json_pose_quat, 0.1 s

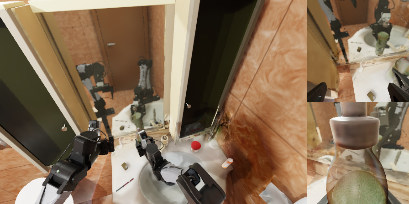R 362 8 157, 87 44 -23, 46 -89 2, 56. L 280 176 316, 84 1 -54, 0 -100 -1, 92. Camera -69 -60 895, 71 -1 -71, -3 -100 -1
{"right": {"position": [0.362, 0.008, 0.157], "rotation": [0.137, -0.761, -0.191, -0.604], "gripper": 0.056}, "left": {"position": [0.280, 0.176, 0.316], "rotation": [0.007, -0.879, 0.002, -0.477], "gripper": 0.092}}

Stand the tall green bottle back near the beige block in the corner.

{"right": {"position": [0.365, 0.009, 0.190], "rotation": [0.149, -0.736, -0.176, -0.637], "gripper": 0.045}, "left": {"rotation": [0.007, -0.879, 0.002, -0.478]}}
